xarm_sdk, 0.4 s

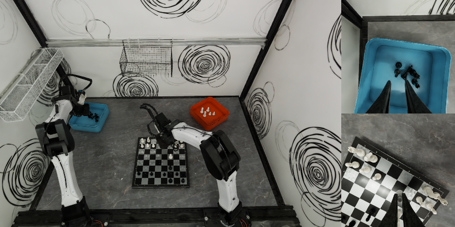R 353 -38 64, 29 17 -94, 49 -87 0, 8. L 574 443 72, 48 0 -88, -1 -100 -1, 28. Camera -135 -55 896, 64 -2 -77, -2 -100 0
right.set_servo_cartesian([352.8, -37.5, 64.0, -179.9, -19.5, 29.3])
right.set_gripper_position(77)
left.set_servo_cartesian([573.8, 443.3, 72.0, -179.3, -28.9, -1.0])
left.set_gripper_position(266)

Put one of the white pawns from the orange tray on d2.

right.set_servo_cartesian([353.6, -36.8, 64.8, -179.8, -19.7, 29.3])
right.set_gripper_position(38)
left.set_servo_cartesian([579.4, 445.0, 67.7, -180.1, -30.1, -0.8])
left.set_gripper_position(268)
